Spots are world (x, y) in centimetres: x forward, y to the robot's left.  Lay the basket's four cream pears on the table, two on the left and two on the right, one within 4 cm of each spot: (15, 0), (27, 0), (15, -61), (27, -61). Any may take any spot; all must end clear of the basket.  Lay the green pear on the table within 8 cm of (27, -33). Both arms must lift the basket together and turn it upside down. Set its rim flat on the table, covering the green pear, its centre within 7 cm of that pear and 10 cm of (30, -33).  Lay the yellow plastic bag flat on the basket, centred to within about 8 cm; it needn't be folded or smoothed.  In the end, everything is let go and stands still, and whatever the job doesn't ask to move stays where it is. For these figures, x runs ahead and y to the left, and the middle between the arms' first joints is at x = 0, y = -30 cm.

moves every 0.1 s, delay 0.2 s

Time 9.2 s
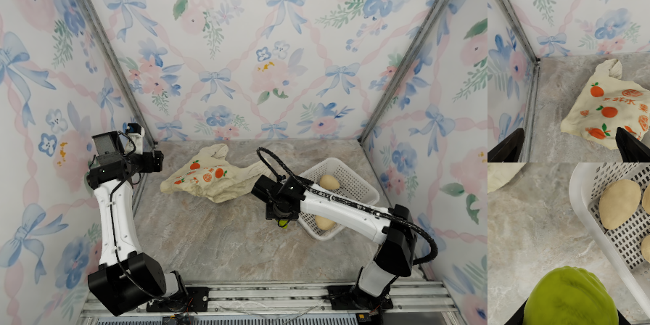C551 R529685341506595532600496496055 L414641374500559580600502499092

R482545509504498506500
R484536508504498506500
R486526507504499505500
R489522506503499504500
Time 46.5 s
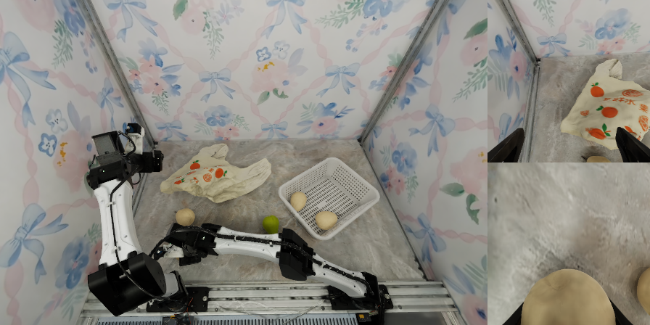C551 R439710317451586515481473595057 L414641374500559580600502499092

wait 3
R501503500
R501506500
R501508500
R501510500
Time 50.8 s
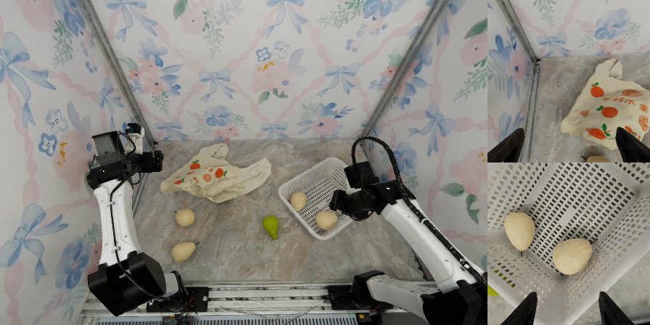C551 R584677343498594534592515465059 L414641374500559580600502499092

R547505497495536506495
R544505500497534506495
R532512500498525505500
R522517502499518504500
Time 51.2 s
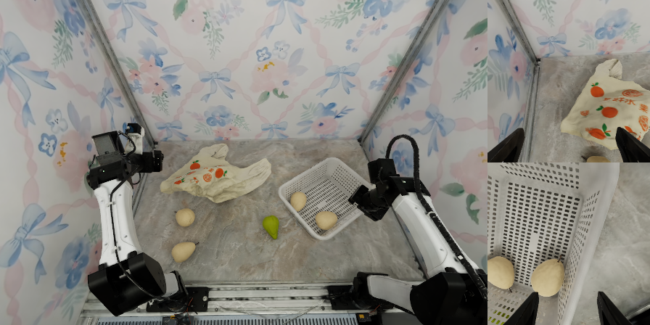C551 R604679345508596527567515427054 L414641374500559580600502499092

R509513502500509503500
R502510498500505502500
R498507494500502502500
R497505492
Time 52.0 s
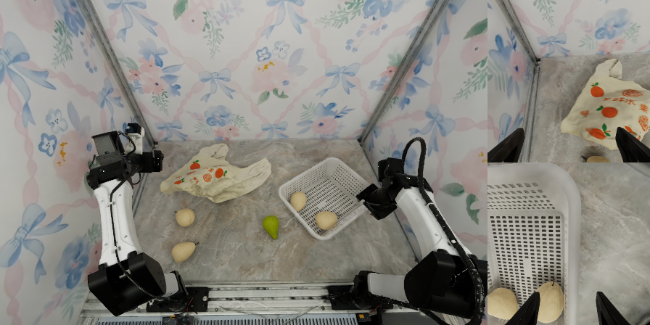C551 R609683347509596526555517418054 L414641374500559580600502499092

R499499496
R499500497
R499502497
R500501498
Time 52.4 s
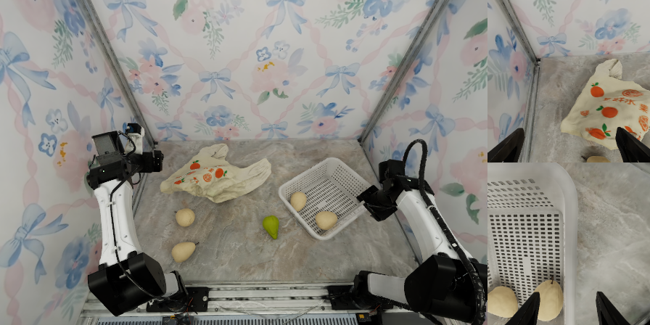C551 R609683346509596527554518418054 L414641374500559580600502499092

R500501498
hold
hold
hold
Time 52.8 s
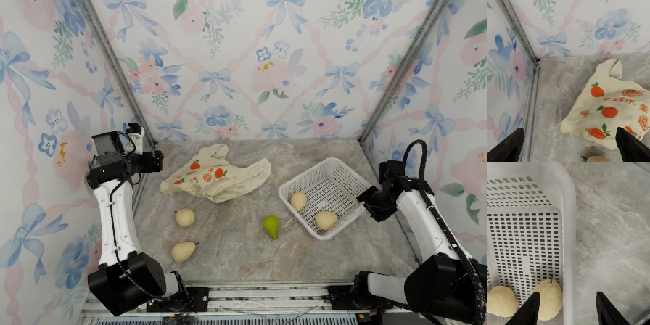C551 R609683345509596526554518418054 L414641374500559580600502499092

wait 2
R501513504
R502526508
R504535511
R505536516
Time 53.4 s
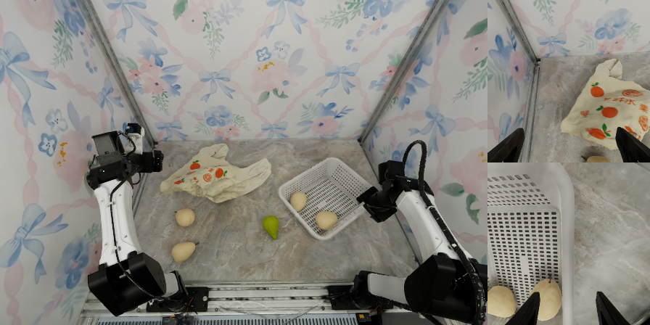C551 R609686344508597525554516418054 L414641374500559580600502499092

R506528519503500499493
R505522519504500499493
R504512516504500499486
R503506512504500499486
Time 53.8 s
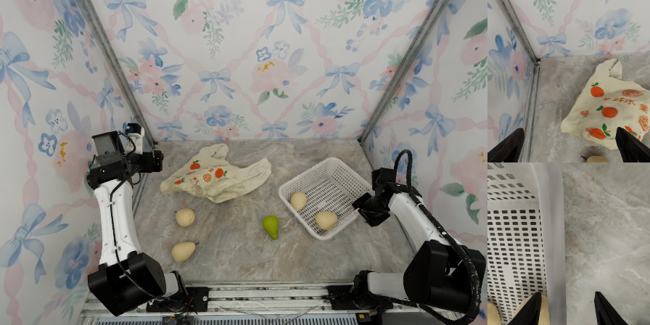C551 R609697346508597522554515417047 L414641374500559580600502499092

R502502509503500499486
R502502507502500499486
R501502505501500500486
R501502504501500500486
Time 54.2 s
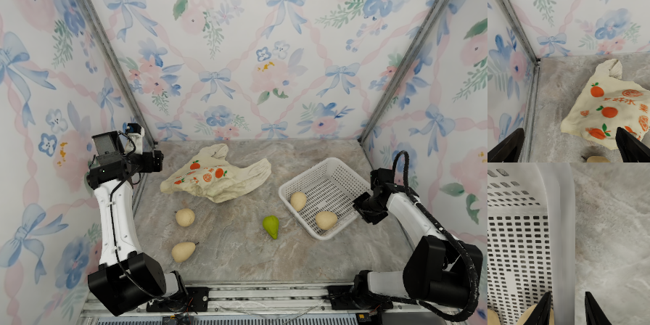C551 R610698348509597524554516417026 L414641374500559580600502499092

R501503503500500500488
R502503501499500499490
R501503499499499499494
R502503496498500498494
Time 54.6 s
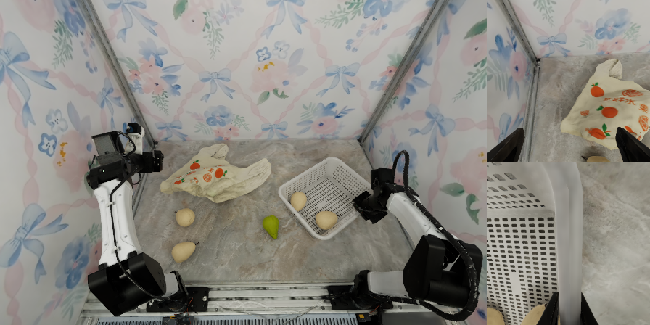C551 R610697350507596527553519418016 L414641374500559580600502499092

R503502508497495498494
R503501520497491498490
R503500533497486498490
R501501537497483498490
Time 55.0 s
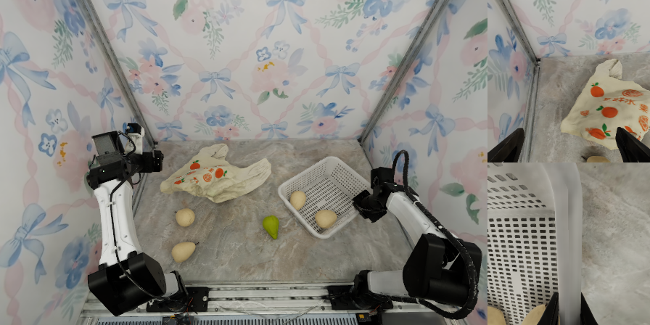C551 R610697352507596528555520419016 L414641374500559580600502499092

R498502536496481497490
R496503535496480497490
R492504534495479497490
R489505533494479497490
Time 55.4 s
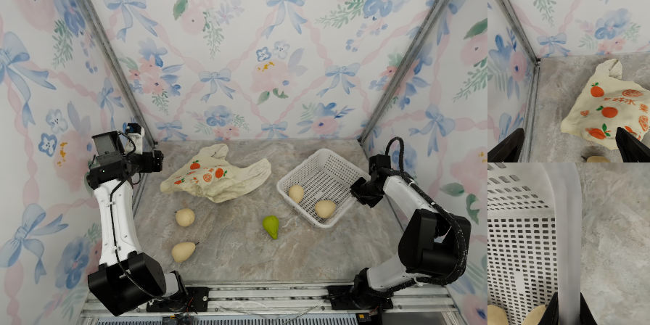C551 R610696369502595531566522428015 L414641374500559580600502499092

R486505532494478496490
R484505531494478496490
R481506529494478496490
R480506529494477496490
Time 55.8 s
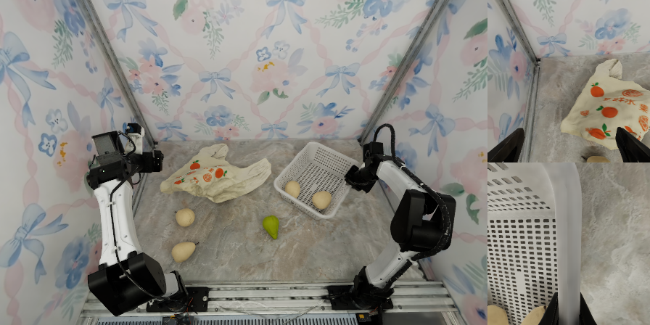C551 R608696384497595532578522441014 L414641374500559580600502499092

R477507529494477496490
R476507528494477496490
R473507527494477496490
R472507526494477496490
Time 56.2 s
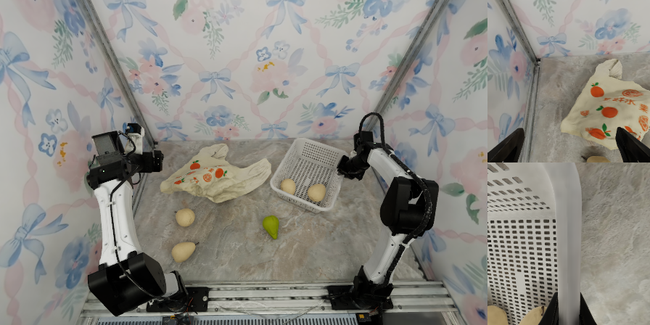C551 R602696397492595532587522456014 L414641374500559580600502499092

R472508521494478496490
R473508517494480496490
R481509505494485496490
R488509497494489496490
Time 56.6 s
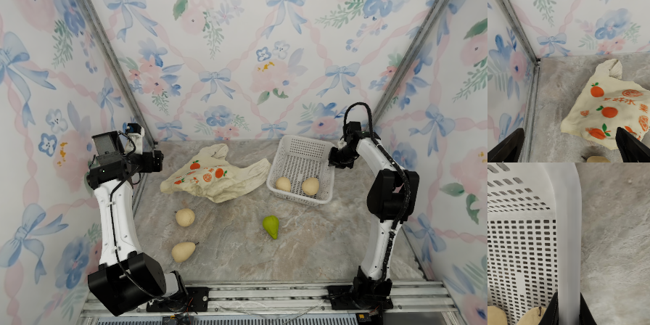C551 R594695409488595530593521472014 L414641374500559580600502499092

R494509490494492496490
R496509490494493496490
R496509490494493496490
R496509490494493496490
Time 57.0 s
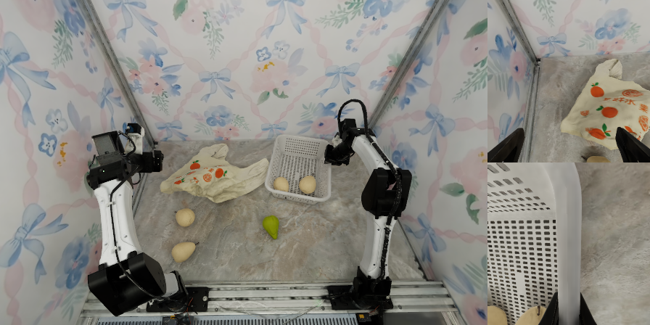C551 R592695410487595530594521475014 L414641374500559580600502499092

R497509491495494496490
R498509491495495497490
R500510491495496497490
R501509491495497497490
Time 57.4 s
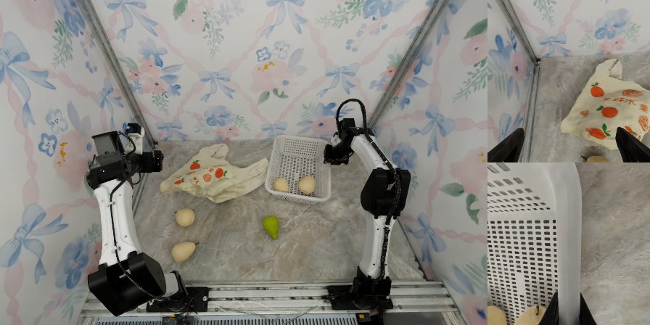C551 R591695410486595529595521478014 L414641374500559580600502499092

R502509492495498497490
R503509492495499497490
R503509492495499498490
R503510492495500498490
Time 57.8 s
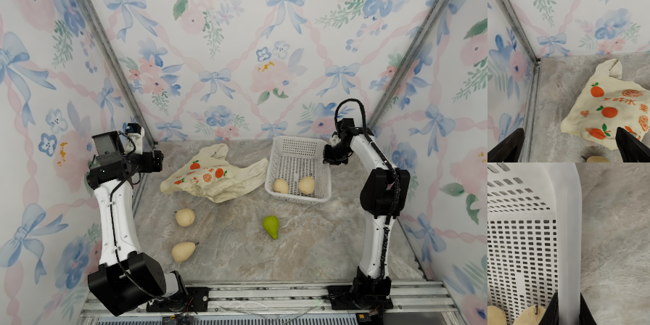C551 R591695410486595529596520480014 L414641374500559580600502499092

R503509492495500498490
R503511492496500498490
R503512492497500498490
R503513492497500499517
R504513492497501498517
R503505495498502499533
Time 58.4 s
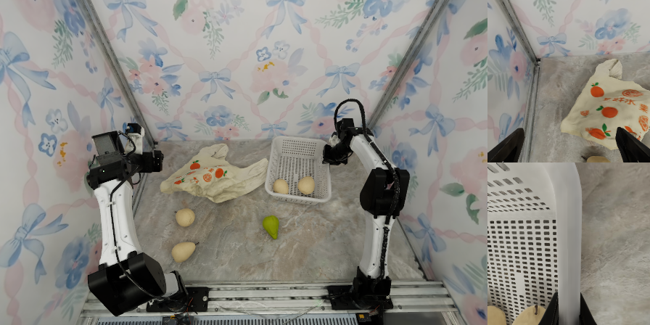C551 R591697409486595527597519482017 L414641374500559580600502499092

R500483514508506505521
R500459518513508508514
R499445515513509510500
R498424510513511510508
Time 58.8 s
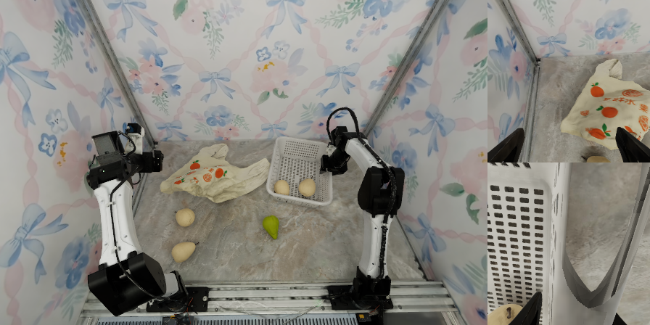C551 R593705402495599513599507487050 L414641374500559580600502499092

R497406507515511510507
R482411500514516507512
R467425489511519505508
R446442477510524501513
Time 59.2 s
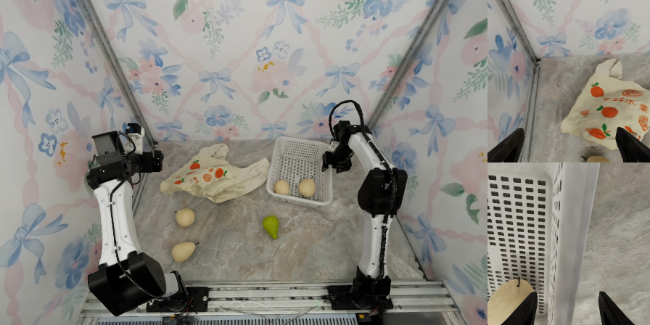C551 R594692398497600510599504487062 L414641374500559580600502499092

R429450473511527498509
R430461474515529496513
R438470481519530496508
R461494495521529501507
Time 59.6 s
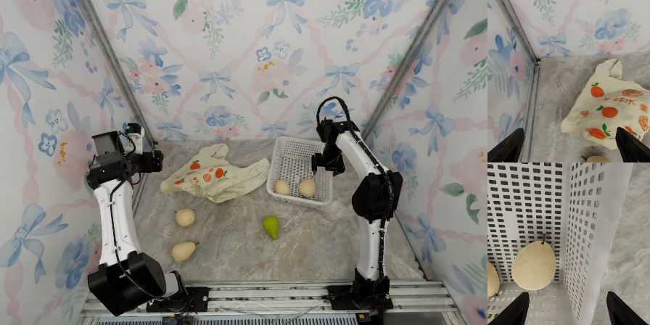C551 R575685384513599502598487483078 L414641374500559580600502499092

R476512509523527505500
R490517523524525510500
R490512536526522514500
R485493541527519517500
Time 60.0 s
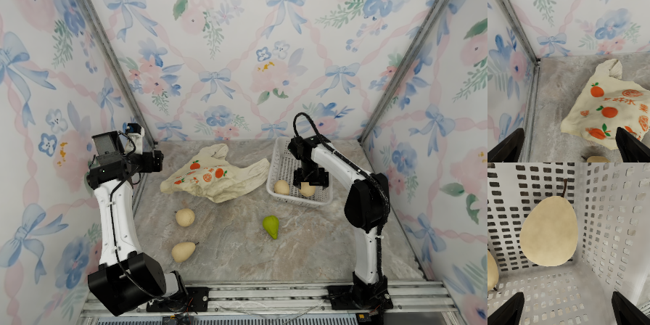C551 R568694373529596499593472478085 L414641374500559580600502499092

R483482539526516518500
R484475535524516517500
R485475531521515517500
R486473529520515517500
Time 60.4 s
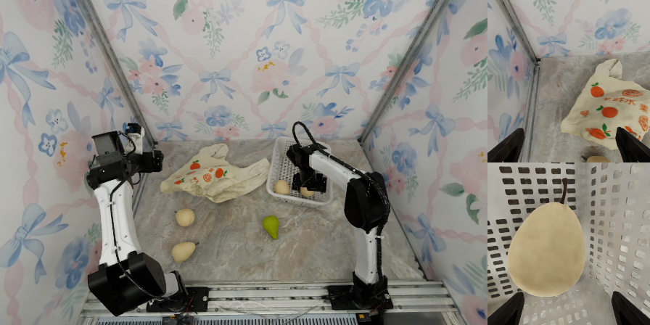C551 R568701375530595503592472473085 L414641374500559580600502499092

R486473528520515517500
R485474526519514516500
R484477522516511514500
R485485517512508512500
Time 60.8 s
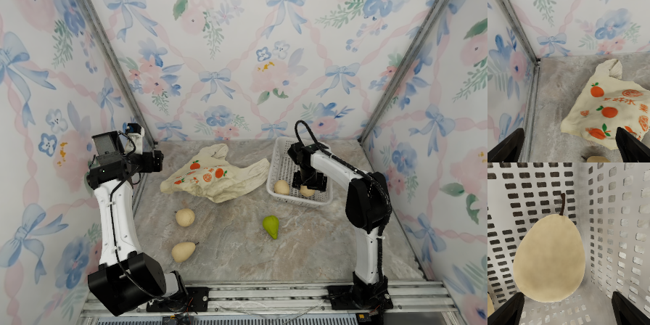C551 R568699378526596509591479466085 L414641374500559580600502499092

R488493512507506508500
R493498508504504505500
R497500505502502502500
R499501502
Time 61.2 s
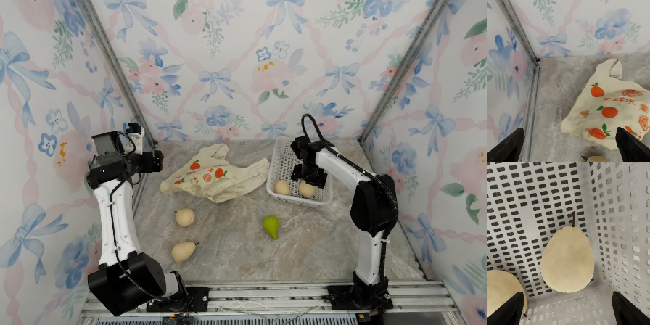C551 R565695382518597516591490459085 L414641374500559580600502499092

hold
hold
R502501499
R502501499
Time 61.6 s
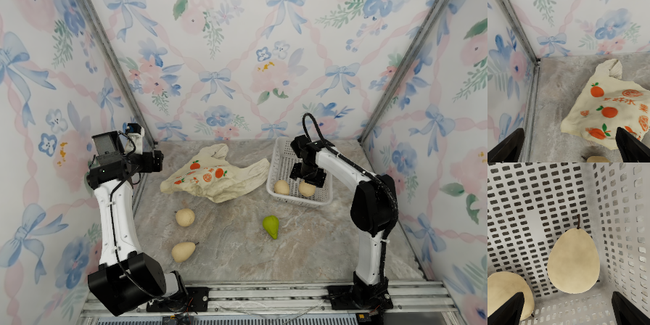C551 R564695383516597518590493457085 L414641374500559580600502499092

R502501499
R502501499
R502501499
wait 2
R506513502499500499506
R511525505499500499506
R512536506
R510544506
R505542507
R502539507
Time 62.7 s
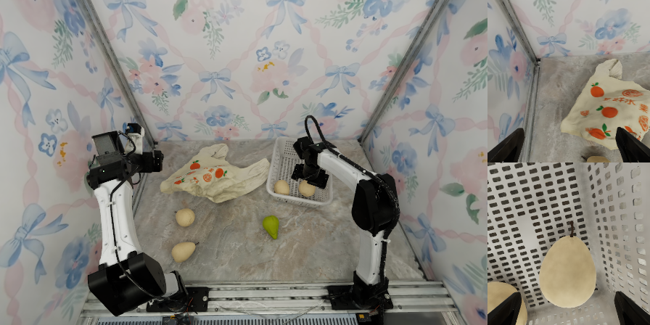C551 R567699384517597518589493456090 L414641374500559580600502499092

R501529505
R500520503
R500515501
R500514498
